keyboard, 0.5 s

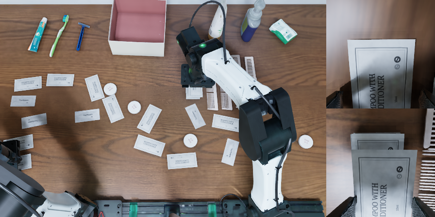R 115 836 378, 4 99 14, 100 -4 -3, 46. L -460 877 115, -16 99 -5, -22 1 97, 62. Camera 891, 1 95 32, 100 -1 0

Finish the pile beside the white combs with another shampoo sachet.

R> f15 w1 x6
